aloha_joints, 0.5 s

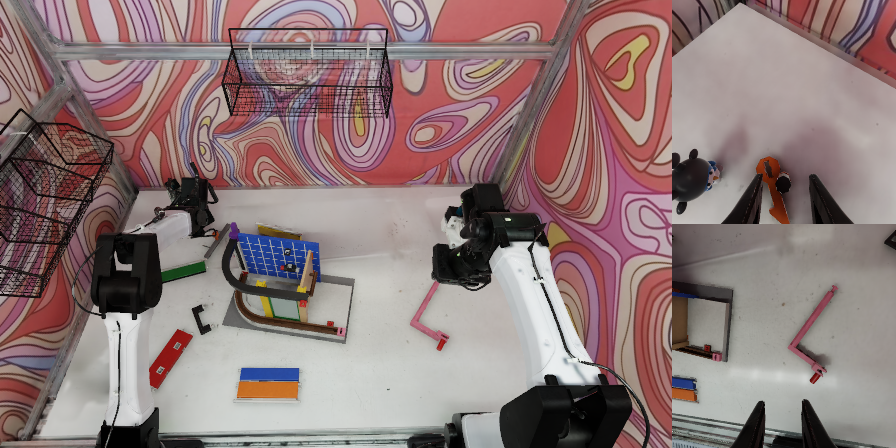R joints 1 79 81 -76 -9 4, 280 -276 221, 29 18 -94, -1 -98 -19, 23. L joints -3 137 102 -18 -26 -30, 589 356 38, 56 43 -70, 61 -79 0, 31. Camera -120 -59 872, 64 -1 -77, -1 -100 0
[-0.046, 2.395, 1.789, -0.306, -0.462, -0.523, 0.37, 0.021, 1.387, 1.421, -1.326, -0.166, 0.071, 0.27]

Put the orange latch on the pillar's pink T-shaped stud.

[-0.033, 2.416, 1.786, -0.279, -0.431, -0.507, 0.00, 0.021, 1.387, 1.421, -1.326, -0.167, 0.071, 0.27]
